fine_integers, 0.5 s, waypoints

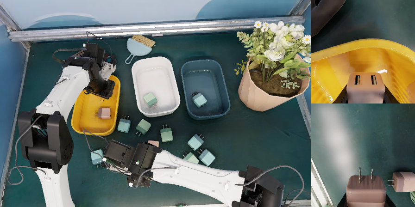R 157 81 84, 3 13 -99, 98 -19 0, 41. L 460 212 45, 13 -6 -99, -41 -91 0, 42. Camera 73 20 847, 38 0 -92, -5 -100 -2
15655,8141,8405,-23559,-19425,-1586,4146,46003,21238,4544,30347,-6537,2098,4172

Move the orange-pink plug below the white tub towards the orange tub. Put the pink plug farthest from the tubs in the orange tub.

14544,12780,1922,-22429,-20724,-1327,2524,46666,21549,2059,30396,-6167,2290,5385
